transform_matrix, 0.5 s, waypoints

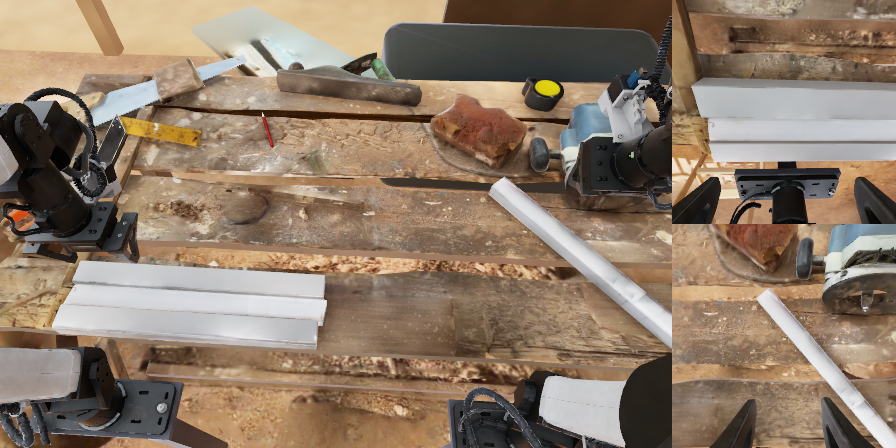R 299 -376 225, 46 0 -89, 1 -100 1, 46. L 190 327 125, -7 -6 -100, 4 -100 5, 93. Camera -96 -41 698, 53 3 -84, 6 -100 0
right matrix: 0.889 0.011 0.458 0.299 0.013 -1.000 0.000 -0.376 0.458 0.006 -0.889 0.225; gripper: 0.046
left matrix: 0.997 0.038 -0.068 0.190 0.034 -0.998 -0.057 0.327 -0.070 0.055 -0.996 0.125; gripper: 0.093

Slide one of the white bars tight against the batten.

left matrix: 0.973 -0.017 0.231 0.202 -0.017 -1.000 -0.002 0.397 0.231 -0.002 -0.973 0.141; gripper: 0.094
